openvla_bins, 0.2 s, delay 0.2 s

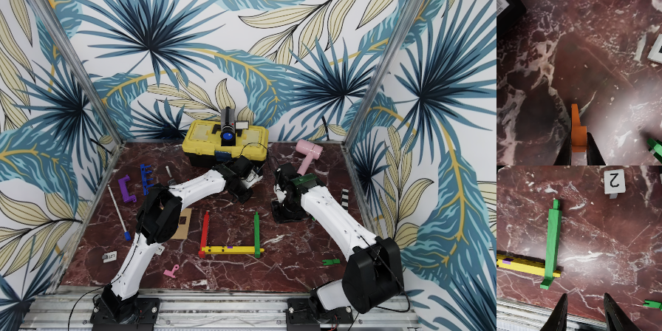R 113 183 817, -14 54 83, 98 -7 21, 32. L -9 123 998, 29 37 88, 64 60 -47, 13. Camera 898, 2 -62 -79

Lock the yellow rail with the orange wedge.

123 127 125 142 117 105 89 126 133 117 105 125 110 0
